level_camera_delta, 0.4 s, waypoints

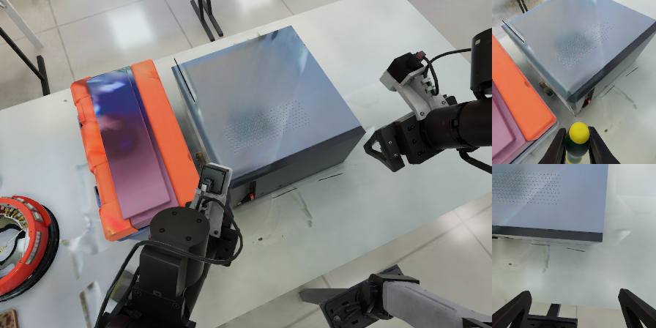R 249 422 240, -23 89 39, 88 1 48, 89. L -46 452 127, 21 61 76, 96 4 -29, 23. Camera 713, 0 91 41, 100 0 0

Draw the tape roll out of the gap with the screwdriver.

R500500500501500500501 L492451516527491481477
